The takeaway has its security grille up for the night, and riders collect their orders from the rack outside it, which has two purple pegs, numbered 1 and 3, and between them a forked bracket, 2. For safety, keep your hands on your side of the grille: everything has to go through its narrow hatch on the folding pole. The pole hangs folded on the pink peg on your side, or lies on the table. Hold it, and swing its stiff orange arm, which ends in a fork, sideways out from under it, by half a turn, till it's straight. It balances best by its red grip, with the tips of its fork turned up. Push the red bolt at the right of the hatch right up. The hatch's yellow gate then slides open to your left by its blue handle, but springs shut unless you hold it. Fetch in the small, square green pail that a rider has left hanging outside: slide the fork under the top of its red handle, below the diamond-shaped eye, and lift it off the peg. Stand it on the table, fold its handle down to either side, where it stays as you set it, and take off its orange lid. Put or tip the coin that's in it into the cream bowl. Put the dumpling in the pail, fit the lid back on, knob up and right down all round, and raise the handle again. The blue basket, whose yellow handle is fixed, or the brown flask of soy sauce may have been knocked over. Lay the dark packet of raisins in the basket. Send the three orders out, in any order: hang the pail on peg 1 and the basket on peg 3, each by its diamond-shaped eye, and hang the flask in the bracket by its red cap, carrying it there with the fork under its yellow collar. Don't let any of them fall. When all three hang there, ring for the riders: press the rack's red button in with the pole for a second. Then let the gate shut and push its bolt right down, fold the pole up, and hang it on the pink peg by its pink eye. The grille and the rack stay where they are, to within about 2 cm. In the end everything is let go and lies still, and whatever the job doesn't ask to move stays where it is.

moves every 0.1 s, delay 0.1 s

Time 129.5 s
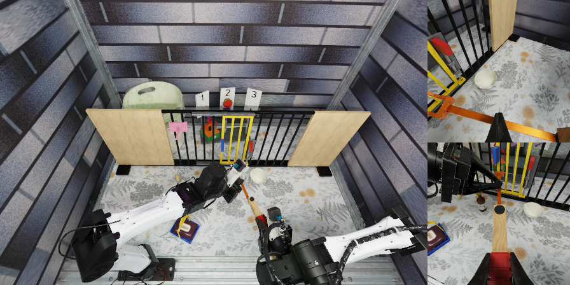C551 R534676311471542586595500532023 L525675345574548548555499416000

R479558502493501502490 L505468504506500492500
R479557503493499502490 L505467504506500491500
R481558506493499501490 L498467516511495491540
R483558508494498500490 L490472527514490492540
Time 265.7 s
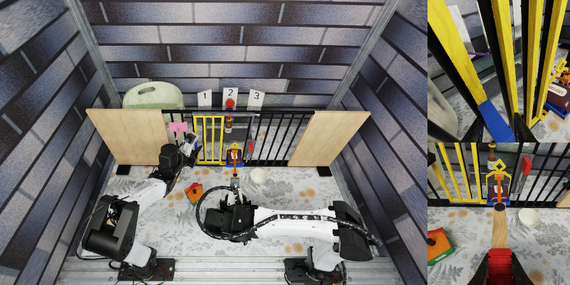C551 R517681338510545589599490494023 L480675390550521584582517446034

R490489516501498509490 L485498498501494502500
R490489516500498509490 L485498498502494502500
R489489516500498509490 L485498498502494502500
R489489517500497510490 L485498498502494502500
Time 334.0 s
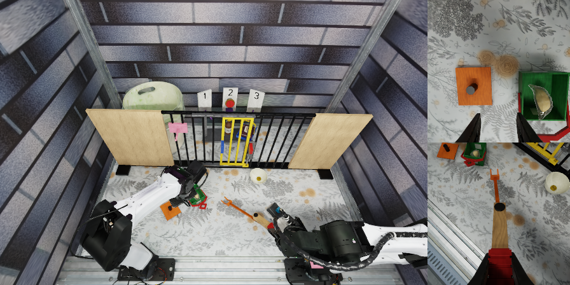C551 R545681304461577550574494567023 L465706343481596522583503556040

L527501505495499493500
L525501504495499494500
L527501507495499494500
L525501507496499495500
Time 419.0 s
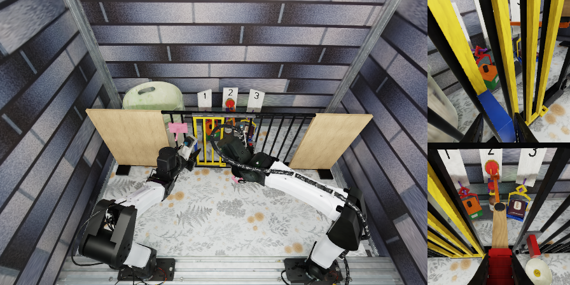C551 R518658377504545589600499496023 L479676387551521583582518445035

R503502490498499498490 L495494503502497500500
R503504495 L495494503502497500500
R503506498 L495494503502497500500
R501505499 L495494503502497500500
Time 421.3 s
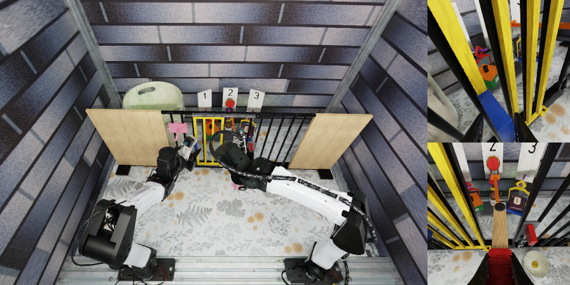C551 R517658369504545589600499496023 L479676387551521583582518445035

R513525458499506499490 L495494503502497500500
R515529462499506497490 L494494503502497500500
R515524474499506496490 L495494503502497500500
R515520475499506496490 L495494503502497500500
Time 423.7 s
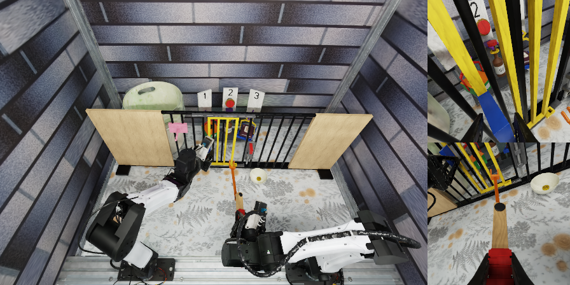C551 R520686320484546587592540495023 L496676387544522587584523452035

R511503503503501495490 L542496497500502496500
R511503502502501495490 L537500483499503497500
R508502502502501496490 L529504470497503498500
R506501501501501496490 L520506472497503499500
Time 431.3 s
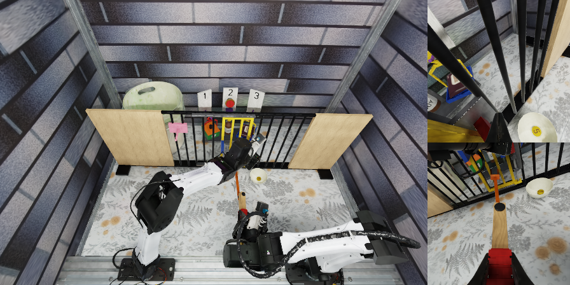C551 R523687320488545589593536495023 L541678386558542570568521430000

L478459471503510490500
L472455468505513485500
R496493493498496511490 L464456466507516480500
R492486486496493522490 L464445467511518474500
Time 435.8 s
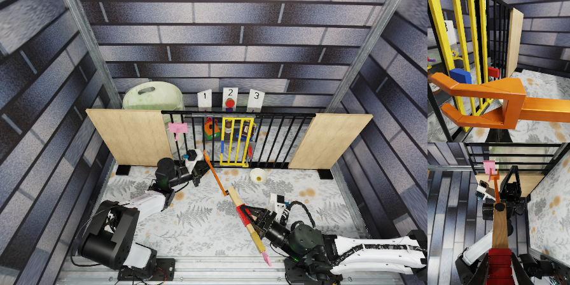C551 R518662314421502561503600500023 L498672363590504543543496410000

L501477501
L501479500
L501478500
R500502500 L502476500499499500500
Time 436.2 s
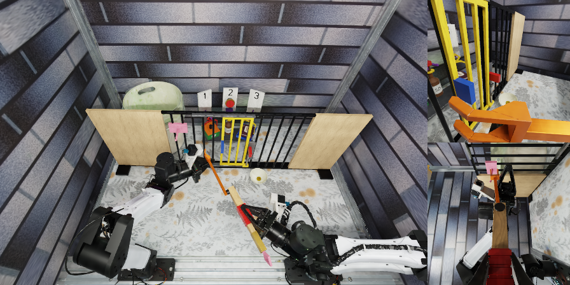C551 R519660314421500561501600500023 L498667364590506544544495410000

R499504500 L502474500498499501500
R499505500 L505460496501498501500
R499507499500500497490 L507447492504498500500
R498508499500499496490 L511438484511499501500
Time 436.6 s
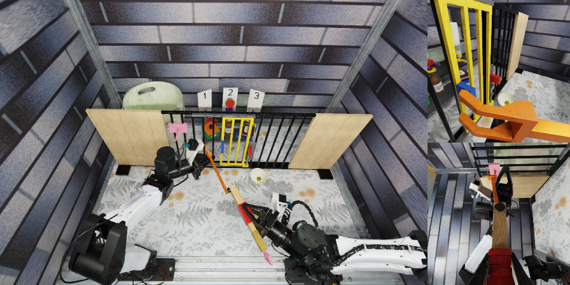C551 R519659314422498562498600501023 L498660364588510546547492412000

R498508499500499496490 L515435477515501503500
R498508499500499496490 L517443471520502506500
R498508498500499497490 L517451469523502509500
R497506497500498497490 L517461468526501511500
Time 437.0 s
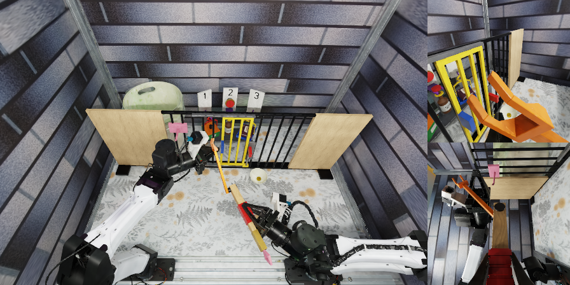C551 R520659314422499563499600501023 L502643358588507548548506412000

R498505498 L516467468527501513500
R498504498 L517471466528501513500
R498503498 L518473465528500513500
R497502497 L518477464529500513500
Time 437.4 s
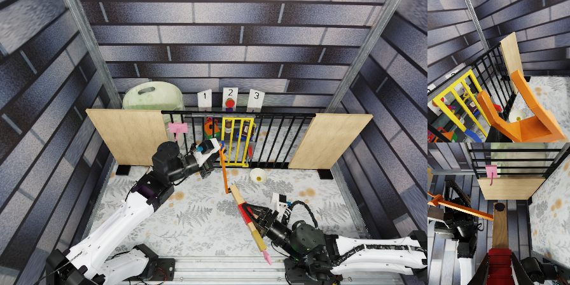C551 R520661315423501563501600500023 L507633348587506549544533417000

R498501497 L518480463529499513500
R499500498 L518486463529499513500
R501498500 L518489463528498513500
R502496502 L518495465528498512500
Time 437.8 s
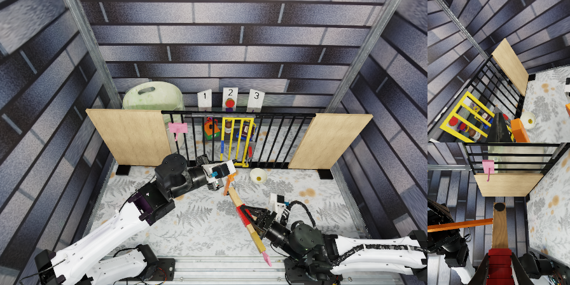C551 R518662313420503561504600500023 L514627334588504548536560429000

R503495503501503503490 L517499466528497512500
R504494504501504503490 L515507467527497512500
R504493504500504504490 L513514466527497512500
R504489504500504505490 L512525467526497512500
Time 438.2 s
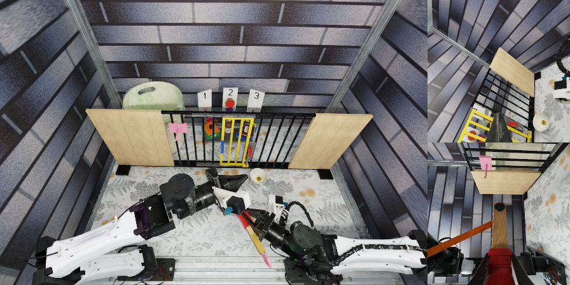C551 R518664312419505559506600501023 L520626320588501547527581448000

R504488505500504505490 L511530468526497513500
R504488505500503506490 L509535470526497513500
R503488503499502506490 L507537471526497512500
R502489502499501506490 L506540474525497512500
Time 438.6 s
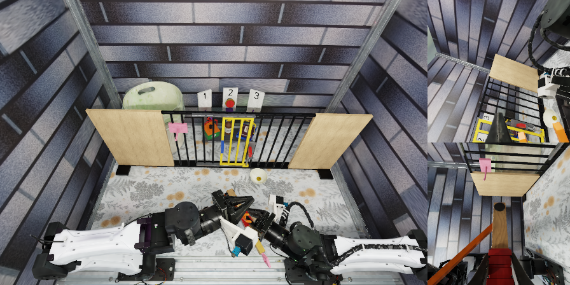C551 R518664313421505561507600501023 L524633307589499545516594470000

R500490500499500505490 L506543477523498511500
R500491500500500504490 L506545482520498510500
R499492499500499504490 L506549485516499509500
R500493500500499503490 L506547490511499507500
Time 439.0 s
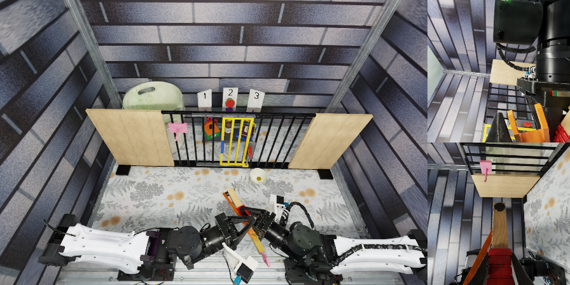C551 R518664314422504562506600501023 L525644298590498544506599491000

R499494499 L504544494507499505500
R499496499 L503545497504499505500
R499497499 L502547498502499506500
R499497499 L502538499501499506500
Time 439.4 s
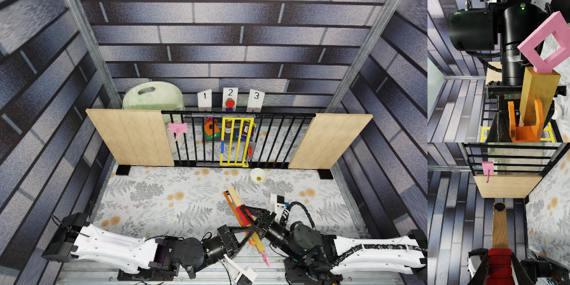C551 R519663314422503562504600501023 L526657295590499543501600499000

R499497499 L501527500501499505500
R499496498 L501523500501500506500
R499496498 L501524500500500506500
R499496498 L486516497500497506500
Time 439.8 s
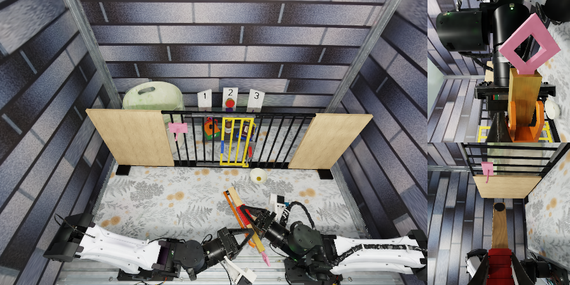C551 R519663314422503562505600501023 L526658295590498544502600500000

R499496498 L471508494500493505500
R500497499 L473511485500492505540
L483513480500490504540
R500505501 L496521478500488505540
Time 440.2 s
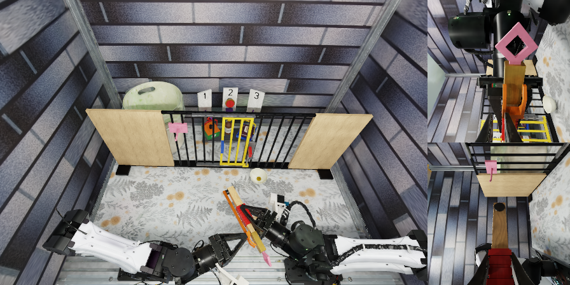C551 R518660313421500561500600500023 L520658290589498545502600499026

R500511501500501495490 L501523478501487505522
R499512501500501495490 L499510490499488500514
R500511501500501495490 L496495502497490495500
R500510501500501496490 L495486508496493492500
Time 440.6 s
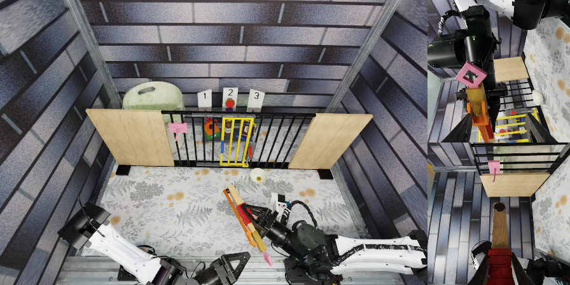C551 R519659313421499561499600501023 L521668281585506552490599505060

R501509501500501496490 L497486506496496493500
R501508501500501497490 L499488503496498494500
R501507501 L500489502497498495500
R500505501 L500490501497499495500
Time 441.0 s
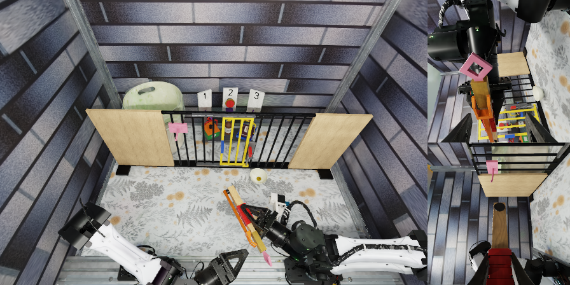C551 R519660313421500561500600500023 L520666282583504555493600503060

R500504500 L500491500497500496500
R500504500 L501494500498500497500
R500504500 L500496500
R500504499
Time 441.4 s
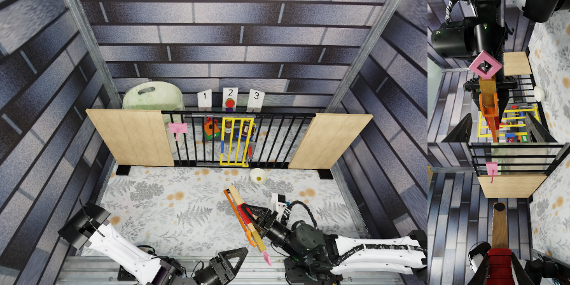C551 R519660314422500562501600500023 L520664282583502556496600501060

R500503499
hold
hold
hold
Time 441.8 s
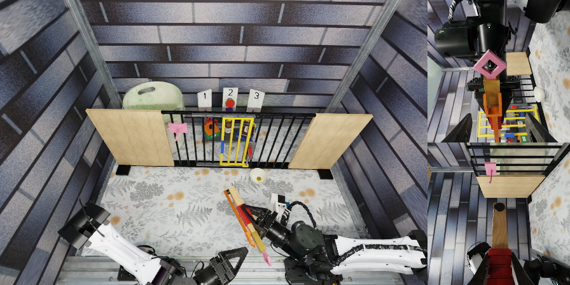C551 R519661314422501562502600500023 L520664282583502556497600501060

hold
L506499503499502500500
L512497506499503500500
L515495510
L517497508499503500500
L514502502500504502500
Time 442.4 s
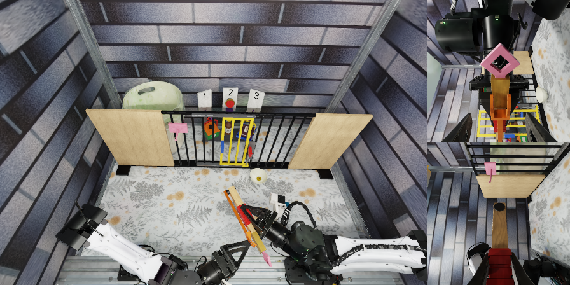C551 R519661314421501562502600501023 L522661286582501557500600499060

L514507500501504503500
L513507500501504503500
L513506502501503503500
L510505501501502502500
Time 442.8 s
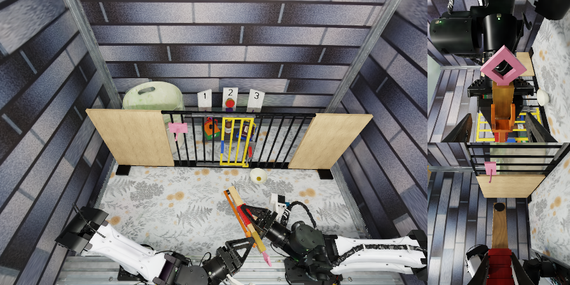C551 R519661314421501562502600501023 L526661289583502556499600498060

L510504500
L510505500
L511504502
L511502502
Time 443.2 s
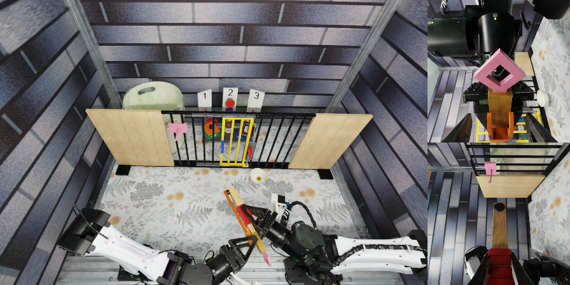C551 R519661314421501562502600501023 L527662289583503556498600499060

L509502500
L506502498
L505502497
L504502498
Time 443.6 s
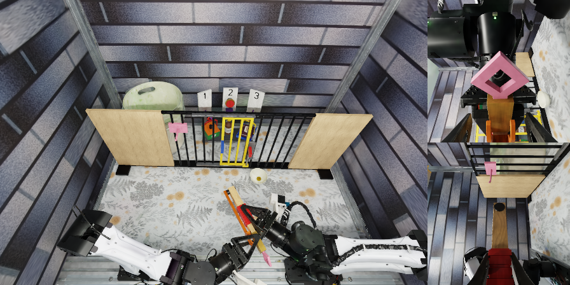C551 R519661314421501562502600501023 L529662290583502556498600499060

L504502498
L504503498
L503502498
L502502499
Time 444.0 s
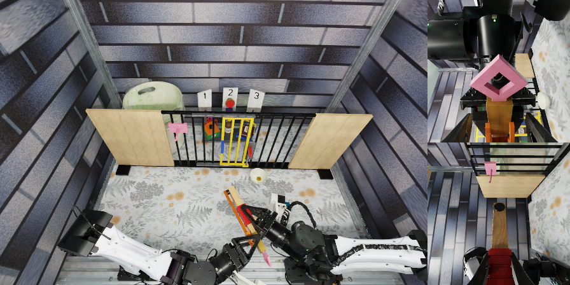C551 R519661314421501562502600501023 L530662290583503555498600499060

hold
L500500500500500500460
L500501500500500500460
L500501500500500501460
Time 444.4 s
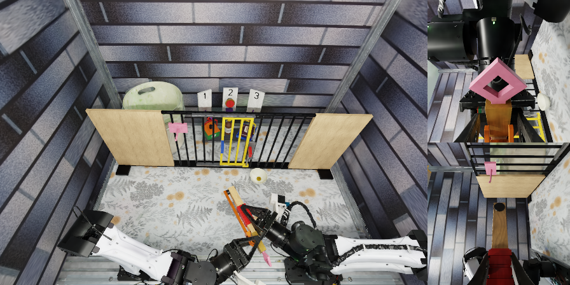C551 R519661314421501562502600501023 L530662290584503555498600498034

L500501500500500501476
L500501500500500501477
L500501500500500501477
hold
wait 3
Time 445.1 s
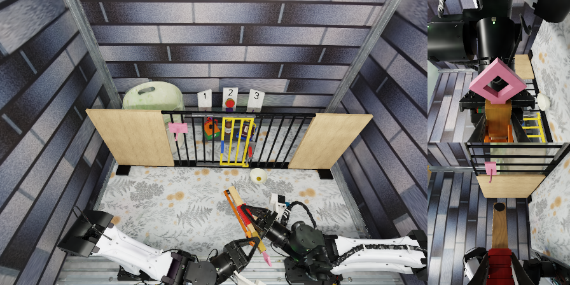C551 R519661314421501562502600501023 L530662290584503555498600498025

hold
hold
R499500500500500500533
R499500500500500500533
R499500500500500499528
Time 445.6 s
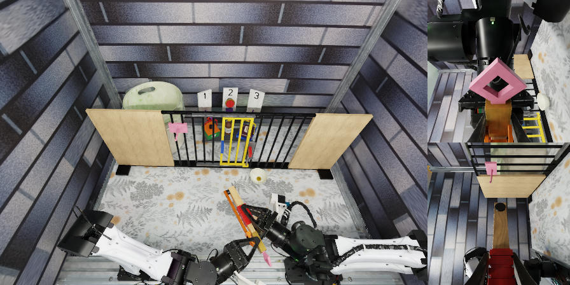C551 R519660314421500562500600501040 L530663290584504555496600499025

R499504500 L500495500500500497490
R499505500500500497500 L499492501499500495490
R499505500 L499491501499500495490
R499505500 L499492501500500495490
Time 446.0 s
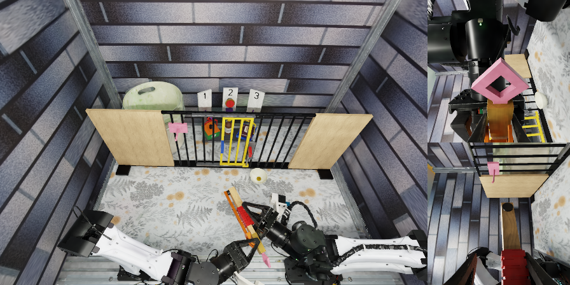C551 R519660314421499562499600501054 L530664290584506554494600499025

R510511500499498494500 L499494500500500496490
R521516500499497492500 L499496500
R532511502499497494500
R537507505499499498500 L499503500
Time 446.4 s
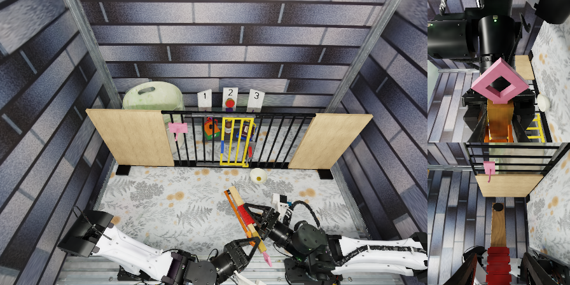C551 R522660314421501561502600500054 L530661290584502554499600498025

R535512506499500497500 L499504500
R532517506499500495500 L499503500
R520519503499499494540 L488497513494495491490
R508519500498497494540 L476493526487490481490
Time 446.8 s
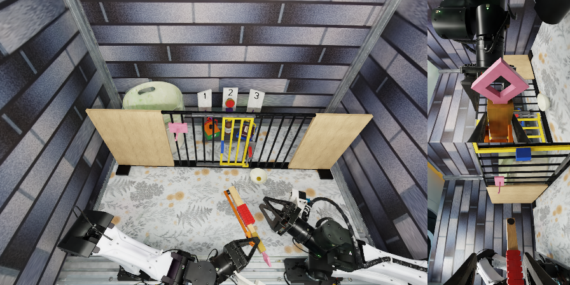C551 R536656317424496564496600502063 L530662290584502554498600499025

R497519496498496493522 L466493537483487476490
R496515497498496495500 L462490541482485473490
R498511499499498497500 L462490540482486472490
R498508499 L464494538482486473490
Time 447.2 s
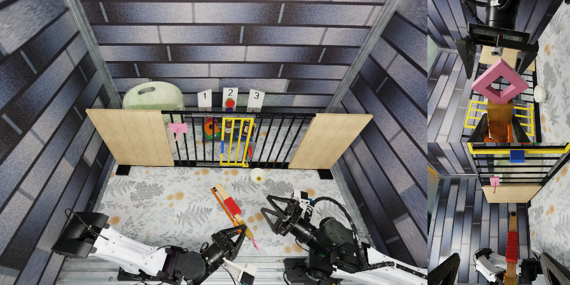C551 R537659316422500562500600501094 L520663300576495564516598488025

R499507500 L465498537482487474490
R500504500 L466499536482488474490
L466501536482488475490
L466502536482489475490
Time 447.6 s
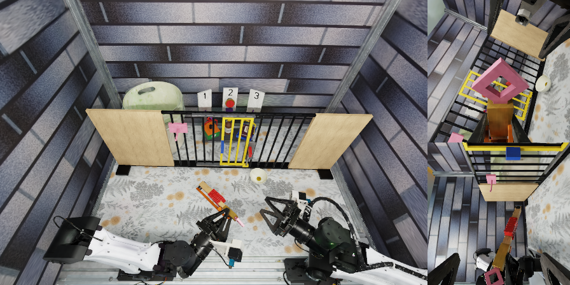C551 R536661316421502561502600500094 L508664315561489578543587478025

L468504535482489476490
L469508535483489477490
L472511534483491479490
L473514533482491480490
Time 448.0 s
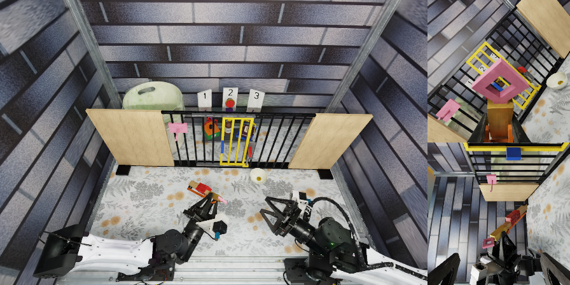C551 R537661316421501561502600500094 L497662326546487588566571475025

L474513532482492479490
L475513532482493479490
L476511533482493479490
L477507533482493477490
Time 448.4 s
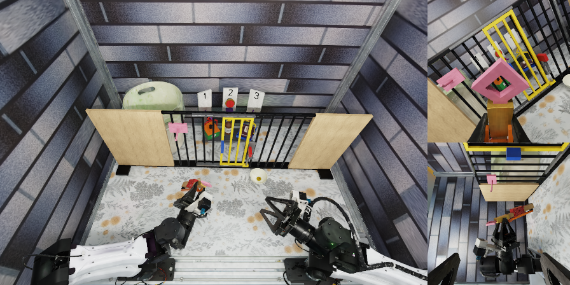C551 R537661316421501561502600500094 L484666338530493595583552478025

L478501533483493475490
L477499533484493474490
L475498534485492475490
L474499535485491476490
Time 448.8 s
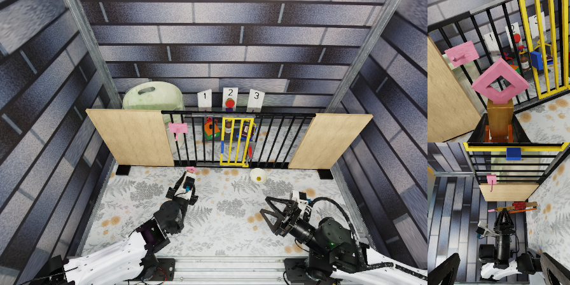C551 R537661316421501561502600500094 L472667350514502599595529486025

L473497535486490477490
L472495535487489478490
L484495523492494483490
L496495511495498488490
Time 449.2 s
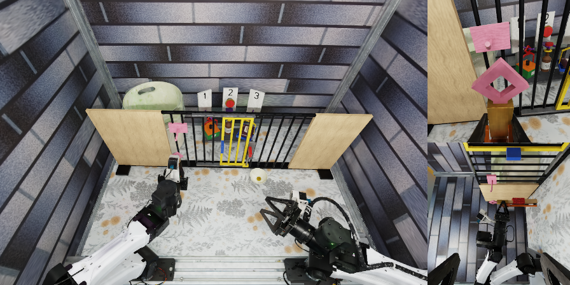C551 R537661316421501561502600500094 L461667362500513599600510499025

L504496502498502493490
L506494500499502495490
L504491501500501496490
L504490501501500496490
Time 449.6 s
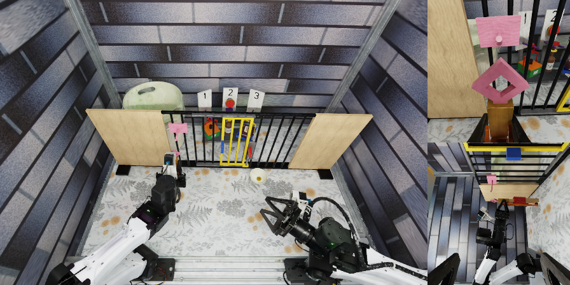C551 R537661316421501561502600500094 L460669363500517599600504499025

L502490501501500497490
L502493501
L501498500
hold
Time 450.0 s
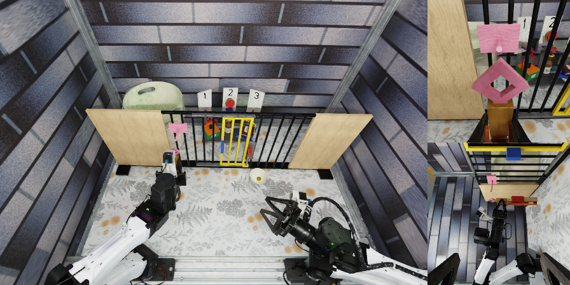C551 R537661316421501561502600500094 L460666363501516599600501499025

hold
hold
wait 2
L500497507501500499490
L501495512501501499490
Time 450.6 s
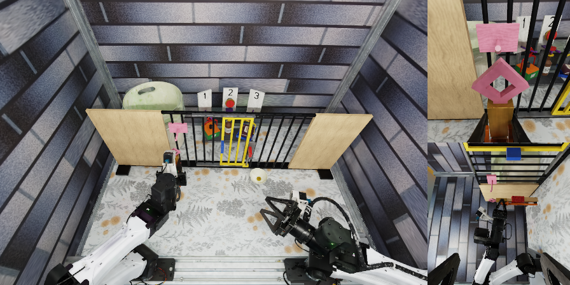C551 R537661316421501561502600500094 L461666363501516599600501499025

L502492515
L501489512503502497490
L500486511504501497490
L500487510504501497490
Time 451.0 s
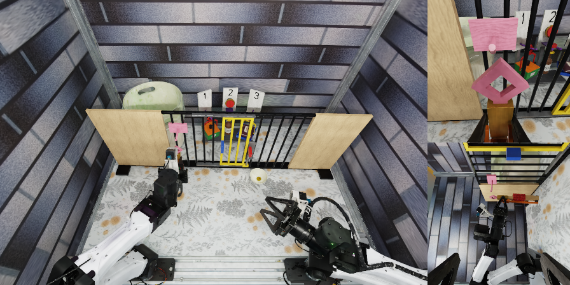C551 R537661316421501561502600500094 L462667367502519598600501497025

L500488511504501497490
L499488511504501497490
L498488511504501497490
L499487510504500497490
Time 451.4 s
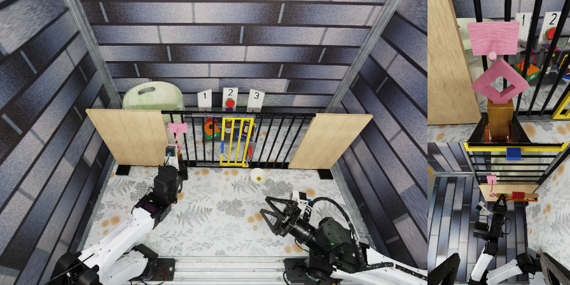C551 R537661316421501561502600500094 L462667369503519598600501497025

L499488507504500497490
L500489504504500498490
L499490503504500498490
L498490503504500498490
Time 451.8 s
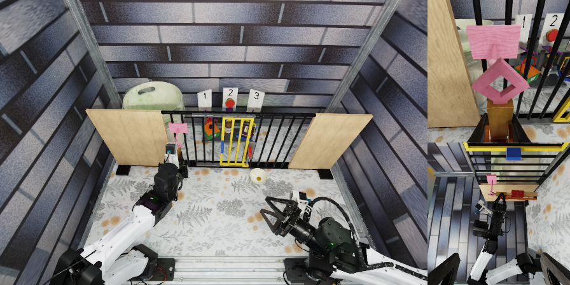C551 R537661316421501561502600500094 L462666371503518598600500497025

L498490503504500498490
L498491502503500498490
L498492502503500498490
L499494501
L500496501
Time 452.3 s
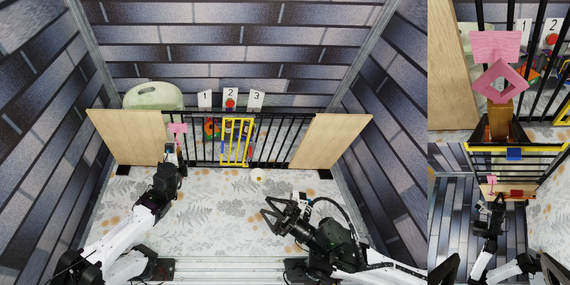C551 R537661316421501561502600500094 L461664371503516599600499497025

hold
hold
hold
hold
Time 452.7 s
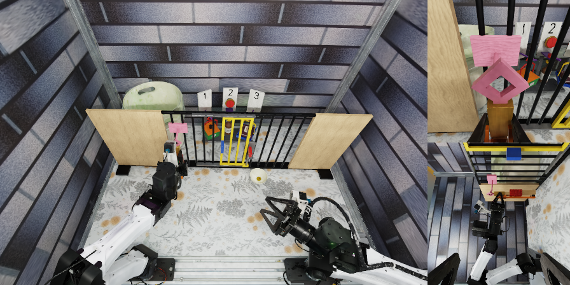C551 R537661316421501561502600500094 L461663372503515599600498497025

hold
L498500501
L496499502
L497499502
hold
L502501502
L502502504
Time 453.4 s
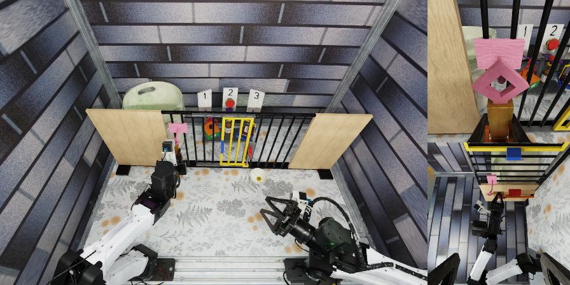C551 R537661316421501561502600500094 L460662372503514599600498497025

L501503507
L500504508
L500504507
L501503507
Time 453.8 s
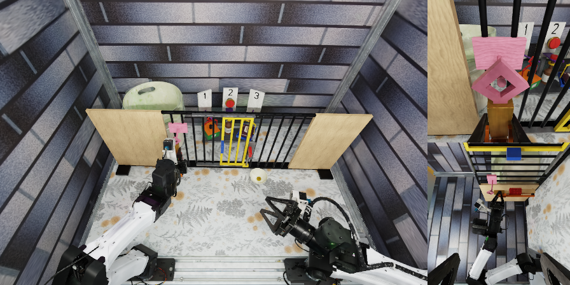C551 R537661316421501561502600500094 L460663374503516599600498498025

L502501507
L501500508
L501499507
L501498507
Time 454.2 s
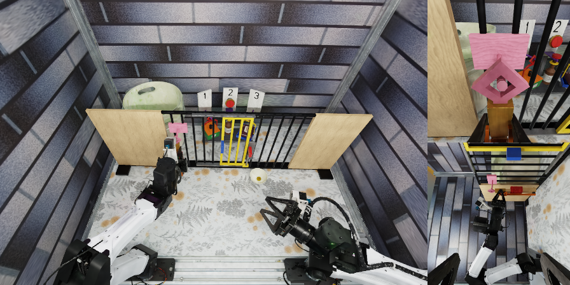C551 R537661316421501561502600500094 L460665377503516599600498497025

L501498508
L501498509
L501499509
L501500509
